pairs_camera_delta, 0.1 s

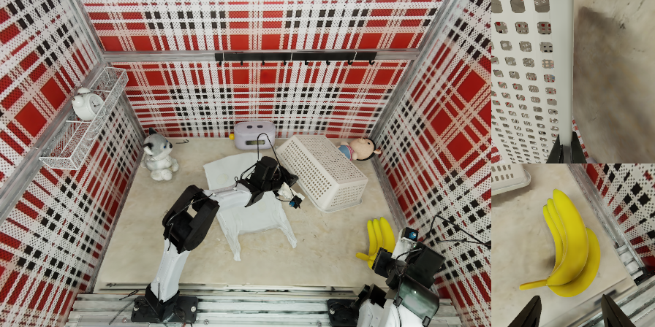R 438 291 718, 35 6 93, 88 30 -36, 58. L 189 59 916, 82 -8 56, -34 72 60, 9. Camera 893, -1 -62 -78

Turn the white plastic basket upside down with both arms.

R: position x=+12 y=-12 z=-5 rotation rx=+2.9 ry=+3.8 rz=-1.8 grip=+1 | L: position x=+1 y=-2 z=-2 rotation rx=+0.4 ry=+0.2 rz=+0.0 grip=-9
